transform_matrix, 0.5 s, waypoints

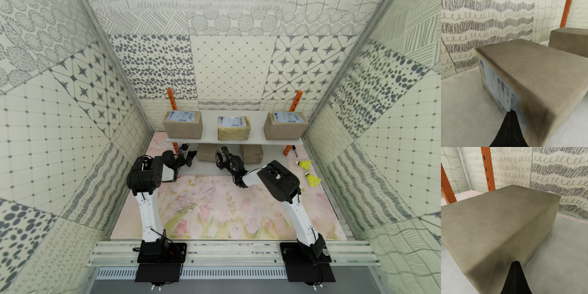R 490 68 65, 80 57 -16, 58 -81 0, 0. L 504 213 69, 71 -69 -15, -70 -71 0, 0. Camera -36 57 783, 63 0 -77, 0 -100 0
right matrix: 0.133 0.583 0.802 0.490 0.097 -0.813 0.574 0.068 0.986 0.001 -0.164 0.065; gripper: 0.000
left matrix: 0.107 -0.701 0.705 0.504 -0.099 -0.714 -0.694 0.213 0.989 0.004 -0.146 0.069; gripper: 0.000

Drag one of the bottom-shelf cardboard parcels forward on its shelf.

right matrix: 0.105 0.663 0.741 0.449 0.096 -0.748 0.656 0.095 0.990 0.003 -0.142 0.072
left matrix: 0.109 -0.747 0.656 0.466 -0.099 -0.665 -0.740 0.193 0.989 0.015 -0.146 0.070
